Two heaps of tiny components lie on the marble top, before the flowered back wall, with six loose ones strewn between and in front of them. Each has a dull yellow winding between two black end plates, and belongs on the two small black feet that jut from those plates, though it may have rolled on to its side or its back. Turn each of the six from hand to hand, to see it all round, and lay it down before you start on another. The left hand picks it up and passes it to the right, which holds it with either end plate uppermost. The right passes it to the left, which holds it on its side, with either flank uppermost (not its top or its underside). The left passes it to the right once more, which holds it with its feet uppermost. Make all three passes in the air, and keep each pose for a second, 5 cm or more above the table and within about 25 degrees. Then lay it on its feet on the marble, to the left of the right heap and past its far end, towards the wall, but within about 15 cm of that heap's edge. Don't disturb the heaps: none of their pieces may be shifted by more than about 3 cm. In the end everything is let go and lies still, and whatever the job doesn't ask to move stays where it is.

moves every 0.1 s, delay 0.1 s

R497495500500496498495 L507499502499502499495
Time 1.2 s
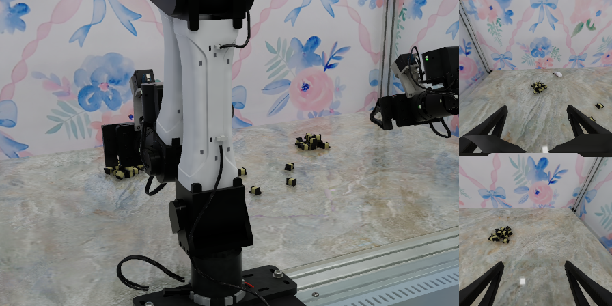C517 R588585579465535587592496539093 L462576506465510593594499535093

R494490500499492497495 L514497503498503497495
R487478500498484494492 L525494506496505495492
R482465502499478493492 L534490508496507494492
R476457501498471492492 L541492511492508491492
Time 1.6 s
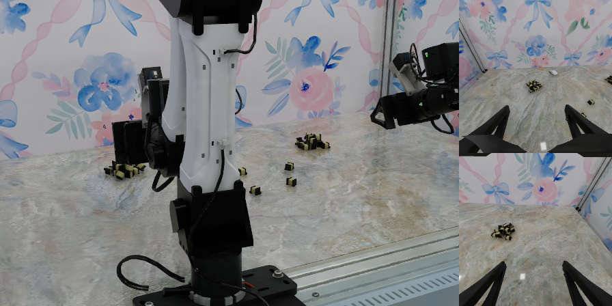C517 R586581580459538583588493547083 L469574508472513595596498529082

R474462495494466491492 L545496512488509490492
R473470490489463490492 L551499512482509489492
R473474485487461491492 L554502510477508490492
R475479481486463494492 L555505508471507492492
